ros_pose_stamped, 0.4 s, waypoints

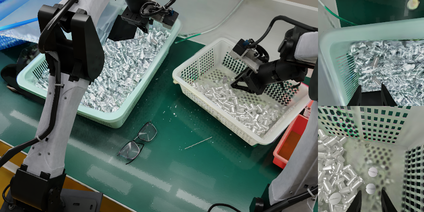R 411 -209 37, 33 58 -75, 86 -51 -2, 27. L 524 73 132, 25 -20 -95, -87 38 -31, 27. Camera -105 -29 611, 57 6 -82, 10 -99 0
right_pose: {position: {x: 0.4111, y: -0.2091, z: 0.0366}, orientation: {x: -0.815, y: -0.460, z: -0.303, w: 0.182}}
right_gripper: {position: 0.0270}
left_pose: {position: {x: 0.5240, y: 0.0730, z: 0.1319}, orientation: {x: -0.534, y: 0.829, z: -0.155, w: 0.050}}
left_gripper: {position: 0.0266}

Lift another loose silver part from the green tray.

right_pose: {position: {x: 0.4111, y: -0.2090, z: 0.0366}, orientation: {x: -0.814, y: -0.460, z: -0.303, w: 0.182}}
right_gripper: {position: 0.0268}
left_pose: {position: {x: 0.5334, y: 0.0673, z: 0.1066}, orientation: {x: -0.513, y: 0.844, z: -0.151, w: 0.041}}
left_gripper: {position: 0.0272}
